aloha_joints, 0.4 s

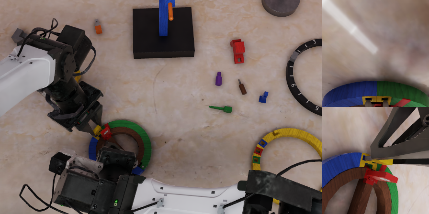R joints 77 117 74 -21 41 -11, 214 101 69, 72 16 -68, 69 -29 67, 24. L joints -20 111 73 -59 19 -72, 281 147 46, -21 -27 -94, 80 -60 -1, 19. Camera -6 -1 845, 39 0 -92, 0 -100 0
[-0.348, 1.930, 1.277, -1.032, 0.334, -1.252, 0.20, 1.340, 2.044, 1.300, -0.372, 0.717, -0.199, 0.25]

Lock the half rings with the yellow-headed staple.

[-0.347, 1.940, 1.271, -1.018, 0.334, -1.250, 0.06, 1.340, 2.044, 1.300, -0.372, 0.717, -0.199, 0.24]
